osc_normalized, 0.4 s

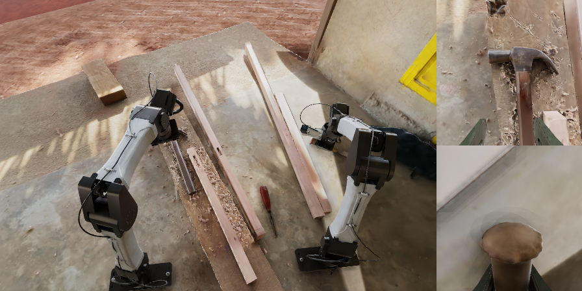R 453 -449 19, 29 -8 -95, 80 -53 29, 31. L 428 208 205, 42 11 -90, 23 -97 -2, 49. Camera -95 42 892, 56 -3 -83, -9 -100 -3

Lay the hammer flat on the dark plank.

[0.000, -0.004, 0.000, 0.000, 0.000, 0.000, 0.45, -0.199, 0.058, 0.118, 0.002, -0.024, -0.138, -0.08]
